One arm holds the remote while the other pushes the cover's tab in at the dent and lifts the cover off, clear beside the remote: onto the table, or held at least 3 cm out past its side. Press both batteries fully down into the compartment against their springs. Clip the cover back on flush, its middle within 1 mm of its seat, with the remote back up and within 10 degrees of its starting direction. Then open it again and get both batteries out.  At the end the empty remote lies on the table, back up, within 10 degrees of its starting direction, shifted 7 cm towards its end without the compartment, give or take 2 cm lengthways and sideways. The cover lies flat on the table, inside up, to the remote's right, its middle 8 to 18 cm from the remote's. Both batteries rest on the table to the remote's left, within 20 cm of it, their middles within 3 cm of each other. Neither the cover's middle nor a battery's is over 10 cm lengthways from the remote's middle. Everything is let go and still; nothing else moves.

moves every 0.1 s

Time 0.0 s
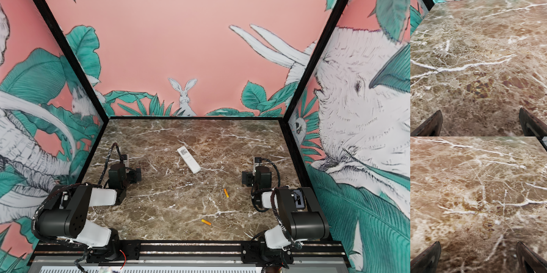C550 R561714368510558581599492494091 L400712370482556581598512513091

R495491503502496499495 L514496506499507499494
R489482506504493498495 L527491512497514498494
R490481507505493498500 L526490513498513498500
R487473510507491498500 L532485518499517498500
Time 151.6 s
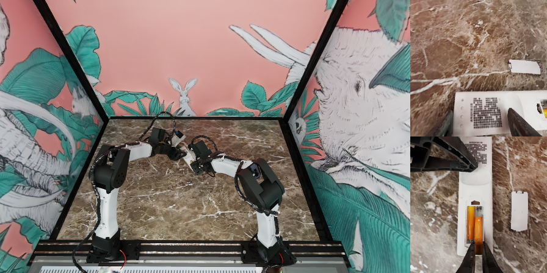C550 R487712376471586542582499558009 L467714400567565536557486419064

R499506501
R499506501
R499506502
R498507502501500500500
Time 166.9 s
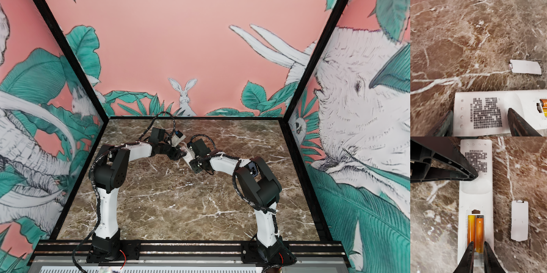C550 R485712379469585543581499559013 L466714400567565536557486419064

R499498499500499501500
R498496499500499501500
R498496499500499502500
R500498496
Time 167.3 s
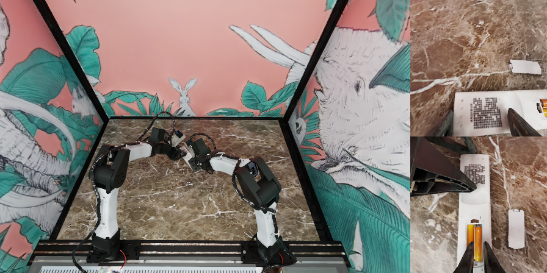C550 R483711382467582548581499558013 L466714400567565536557486419064

R501500494497499500500
R503502491496499499500
R504503490495499498500
R504504490495499498500
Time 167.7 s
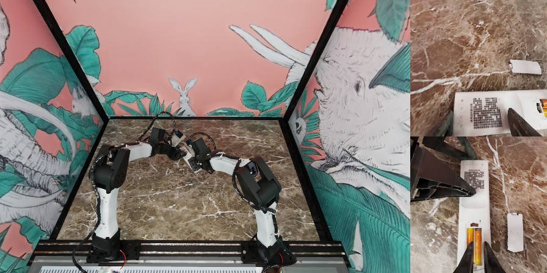C550 R483710383466581549581499558013 L466714400567565536557486419064

R504504489495499498500
R504504489495498498500
R504504489495498498500
R504504489495498498500
R504504489495499498500
R504504489495499498500
R504504489495499498500
R504504489495499498500
R504506489494498498495
R504508489494499498495
R504510490494499497495
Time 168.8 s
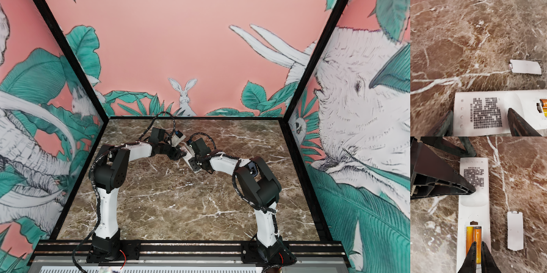C550 R483710382467581548581499558006 L466714400567565536557486419064

R504513490494499497495
R505514489494499497500
R506514488493499496500
R507514487493499496500
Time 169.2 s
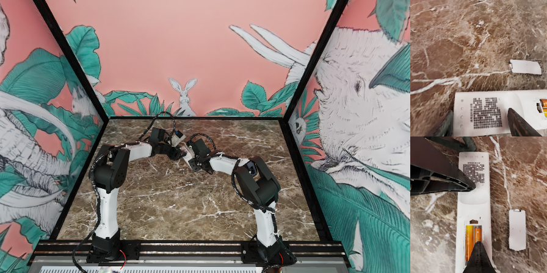C550 R484712382468582547581499558000 L466714400567565536557486419064

R507515486492499496500
R507513487493499496500
R506511488494499497500
R506510488494499497500
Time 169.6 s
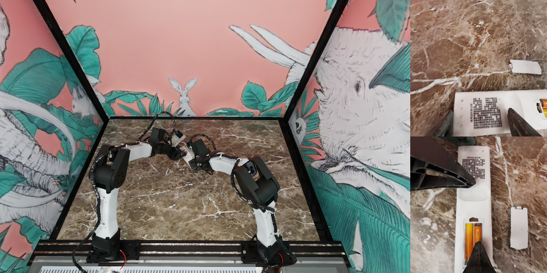C550 R484713381469583545581499558000 L466714400567565536557486419064

R506510488494499497500
R506510488494499497500
R506510488494499497500
R506510488494499497500
R506510489494499497500
R506510489494499497500
R505509489495499497500
R505509489495499497500
R505509489495499497500
R505509489495499497500
R505509489495499497500
R505509489495499497500
R505509489495499497500
R505509490495499497500
R506509490495499497500
R505508491495500498500
R505508491495500498500
R504508491495499498500
R504508491496499498500
R504508491496499498500
R504508491495499498500
R505508491496500498500
R504508491496500498500
R504508491496499498500
R505508491496500498500
R501502498499500500540
R496496505503500502540
R498483508506501502528
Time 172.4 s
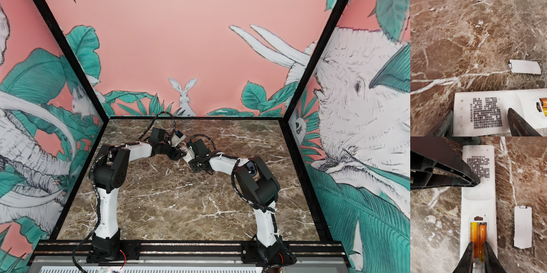C550 R483713380467584544581501559014 L466714400567565536557486419064

R497470511508501504527
R496456512510501505527
R494443514511501507527
R495438517512501507527
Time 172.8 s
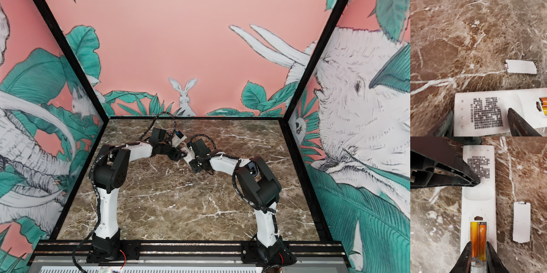C550 R485712378468585542580501559029 L467714399568565534555485418064

R495435521514501508523 L497500504
R500450533515502509500 L497500504
R507468540514503508500 L496500504
R506476540513503508500 L497500504
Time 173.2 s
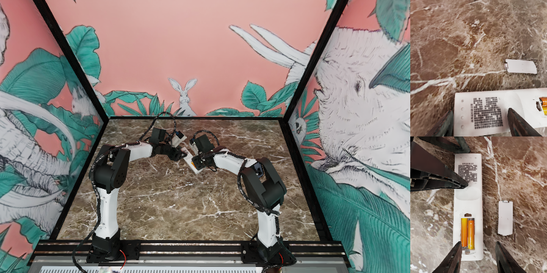C550 R490707381469585544582500557041 L467714399568565534555485418064

R503483539513502508500 L497500504
R498488536513501508500 L497500504
R496492533513500507500 L497500504
R495492531512500507500 L497500504
